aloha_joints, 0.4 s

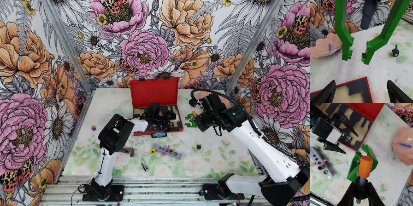R joints 30 73 81 -66 8 -10, 273 -177 264, 52 13 -85, 54 -82 20, 22. L joints -34 122 71 23 50 40, 358 -96 111, 3 -95 -31, -95 6 -29, 82. Camera -137 54 881, 65 -1 -76, -1 -100 1
[-0.591, 2.137, 1.245, 0.405, 0.881, 0.692, 0.89, 0.525, 1.276, 1.407, -1.155, 0.142, -0.169, 0.24]

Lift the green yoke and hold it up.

[-0.615, 2.199, 1.322, 0.550, 0.975, 0.798, 0.90, 0.525, 1.276, 1.407, -1.155, 0.142, -0.169, 0.12]
